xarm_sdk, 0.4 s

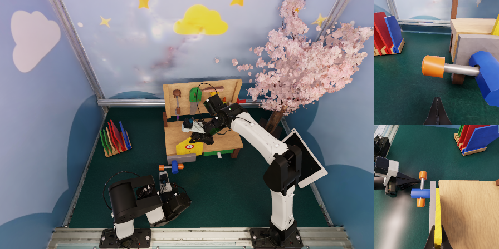R 334 38 230, -7 69 -72, 99 12 1, 6. L 240 166 59, 96 22 -18, 23 -97 0, 0. Camera -124 68 897, 63 -1 -77, -1 -100 1
right.set_servo_cartesian([333.8, 38.1, 230.2, 178.9, -44.1, 97.5])
right.set_gripper_position(51)
left.set_servo_cartesian([240.3, 166.0, 59.4, -179.2, -79.7, 12.3])
left.set_gripper_position(0)

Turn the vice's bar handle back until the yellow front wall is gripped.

right.set_gripper_position(0)
left.set_servo_cartesian([274.7, 174.9, 62.8, -181.3, -80.4, 14.4])
